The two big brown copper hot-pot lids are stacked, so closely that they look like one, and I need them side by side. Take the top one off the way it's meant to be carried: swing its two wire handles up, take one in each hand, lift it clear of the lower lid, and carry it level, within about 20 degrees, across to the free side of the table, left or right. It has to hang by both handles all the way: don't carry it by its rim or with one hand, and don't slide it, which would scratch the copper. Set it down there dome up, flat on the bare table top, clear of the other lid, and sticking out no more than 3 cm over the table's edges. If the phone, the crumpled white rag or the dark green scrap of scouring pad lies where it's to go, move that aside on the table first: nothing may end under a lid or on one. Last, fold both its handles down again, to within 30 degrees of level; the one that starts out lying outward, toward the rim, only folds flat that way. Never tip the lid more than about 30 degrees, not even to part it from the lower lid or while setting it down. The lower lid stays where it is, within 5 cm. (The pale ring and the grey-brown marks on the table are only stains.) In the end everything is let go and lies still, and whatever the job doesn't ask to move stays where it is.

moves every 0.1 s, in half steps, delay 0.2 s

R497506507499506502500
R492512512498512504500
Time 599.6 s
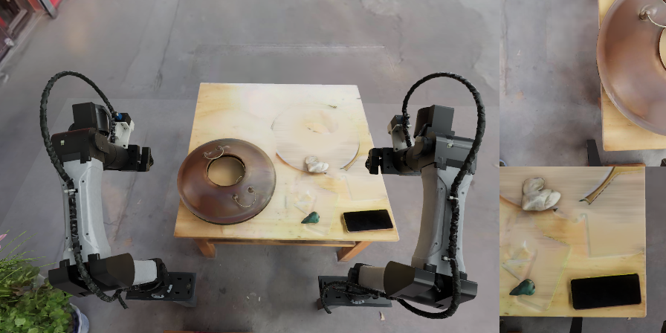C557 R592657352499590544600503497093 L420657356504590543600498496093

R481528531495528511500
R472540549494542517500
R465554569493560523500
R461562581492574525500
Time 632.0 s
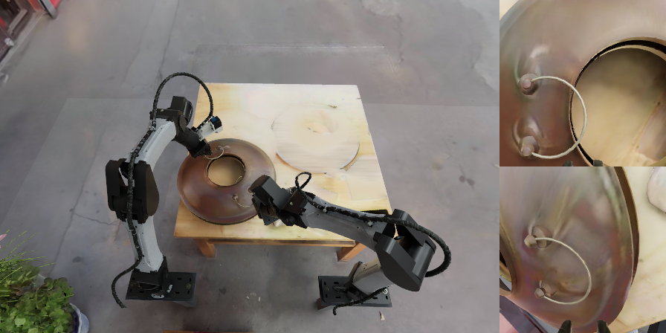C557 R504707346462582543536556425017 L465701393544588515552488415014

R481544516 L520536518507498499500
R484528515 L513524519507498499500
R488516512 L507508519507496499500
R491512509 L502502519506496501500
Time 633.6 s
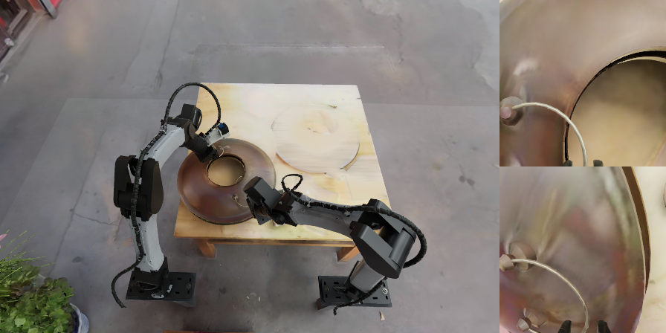C557 R501715349464583542536554424017 L469709395544588516552490415014

hold
R498508504 L502506501
R494516508 L505514503
R490522511 L510520503
R489520513 L513526502
R490512511 L510522503
R492506512 L508522502
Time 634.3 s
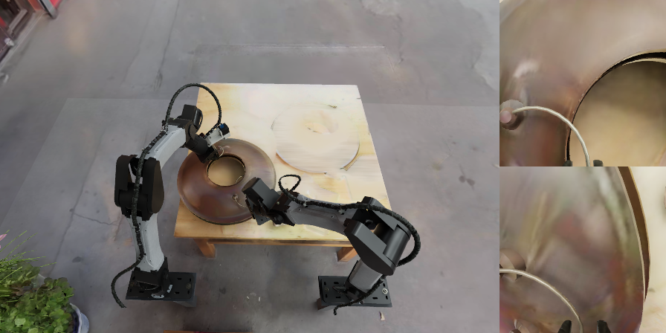C557 R500718349465584541537553423017 L470711396544588517552491415014

R494500508 L504522497
R496498505 L503520495
R496498503 L503520490495500502500
L502518487493500501500
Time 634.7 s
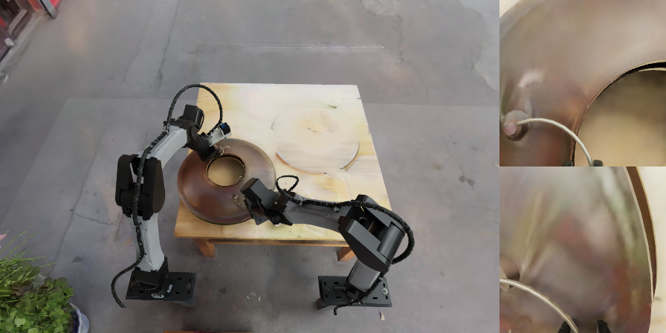C557 R499719350464584541536553424017 L471711397545587519552492415014

L502518487493500501500
L501518485493500501500
L501516485493500501500
L501516485493500501500
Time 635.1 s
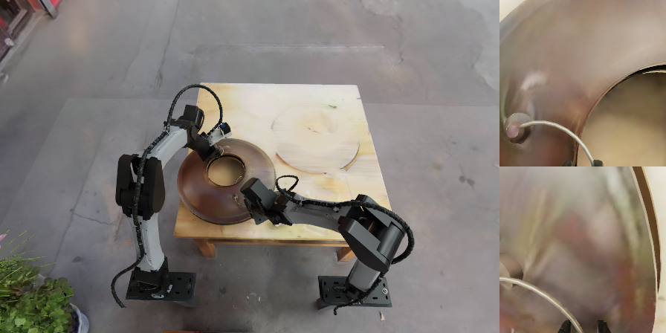C557 R499719350464583542536554424017 L471711398545587520552492415014

L501516485493500501500
L501516485493502501500
L501516485493502501500
L501516485493502501500
L501516485493502501500
R501500498500500500495 L500516487493502501495
R501500498500500500495 L501516485493502501495
R501500498500500500495 L501516485492502503495
R500500500500500500495 L498518486492500503495
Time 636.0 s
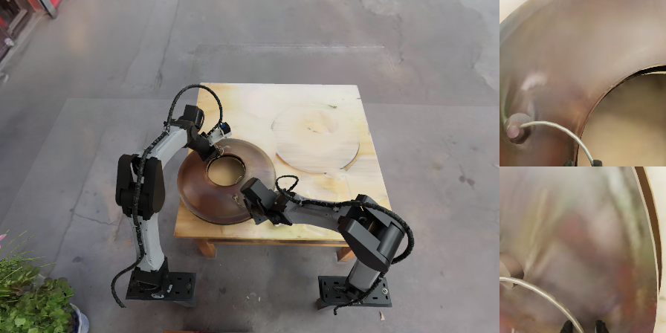C557 R499719350464583542536554424012 L471711398546587520552492415011

R501500498500500500495 L497518488492500503495
R501500498500500500495 L495518491494500504495
R504502497 L495504497
R504502497 L496504498
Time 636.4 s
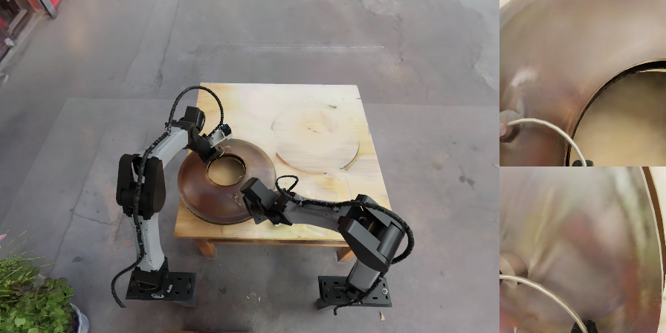C557 R499719351463583542535555424003 L471712396546587518552491415003

R504502497 L496504498
R504502497499498497509 L496504498497500501509
R504502497 L496504498
R502502496 L496504498
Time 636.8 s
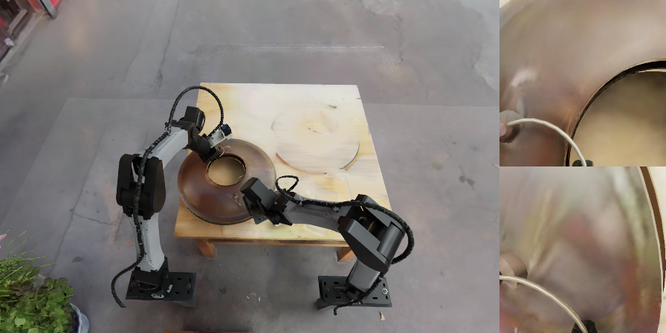C557 R499719351463583542535554424003 L471712396546587518552491415003

R502502496 L496504498
R504502497 L496504498
R504502497 L496504498
R504502497 L496504498
R502502496 L496504498
R502502496 L496504498
R502502496 L496504498
R504502497 L496504498
R503502499 L496504498
R503502499 L496504498
L496504498
R504494497499500497500 L496504498
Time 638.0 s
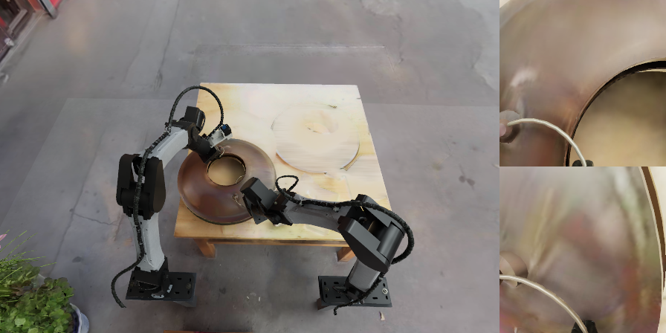C557 R499719351464583542536554424003 L471712396545587518552491415003

R504486497498502495500 L496504498
R504476497500504491500 L496504498
R506468501499508488500 L496504498
R509462504501510485500 L496504498
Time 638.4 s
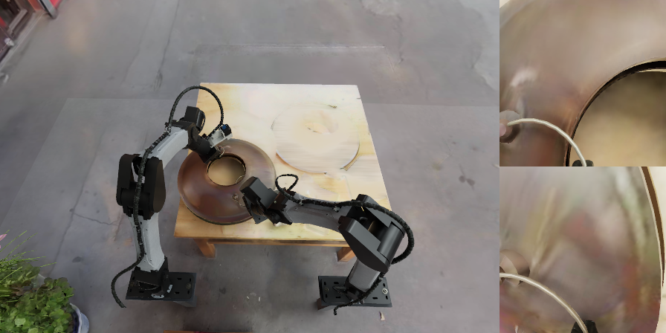C557 R499718350465584541537552423003 L471712396545587518552491415003

R505456507501512483500 L496504498
R502456514503514484500 L496504498
R500460518501514483500 L496504498
R496464522503514484500 L496504498
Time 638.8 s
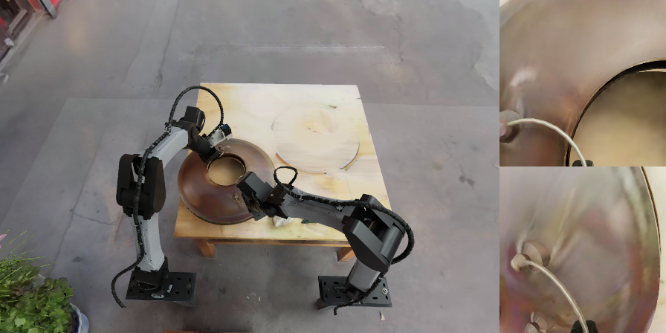C557 R500712351473588540539548422004 L471712396545587518552491415003

R493464528504514482500 L496504498
R491466533508514484500 L496504498
R487468536509514486500 L496504498
R486472538510514489500 L496504498
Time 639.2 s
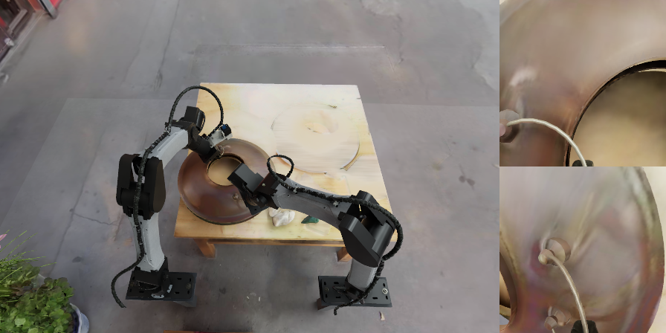C557 R499707353483591537542541419003 L471712396545587518552491415003

R485476540511512492500 L496504498
R488482534513512495500 L496504498
R490486526513510500500 L496504498
R491488524514510502500 L496498500499500497500
